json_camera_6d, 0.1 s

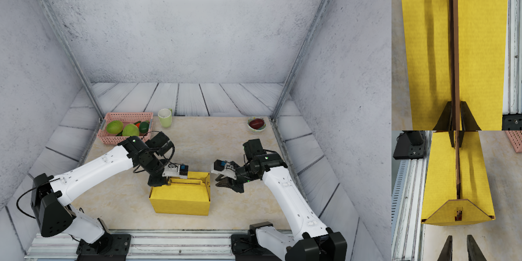R 89 201 711, -74 40 53, 8 -74 66, 18. L -108 205 731, 33 64 69, -6 75 -66, 12. Camera 875, 1 -66 -75
{"right": {"position": [0.089, 0.201, 0.711], "rotation": [-0.665, -0.534, -0.522, 0.075, -0.743, 0.665], "gripper": 0.018}, "left": {"position": [-0.108, 0.205, 0.731], "rotation": [0.941, -0.178, -0.288, -0.062, 0.745, -0.664], "gripper": 0.012}}

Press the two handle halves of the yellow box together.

{"right": {"position": [0.089, 0.201, 0.711], "rotation": [-0.666, -0.535, -0.521, 0.075, -0.742, 0.666], "gripper": 0.018}, "left": {"position": [-0.109, 0.204, 0.729], "rotation": [0.941, -0.178, -0.288, -0.063, 0.743, -0.666], "gripper": 0.012}}
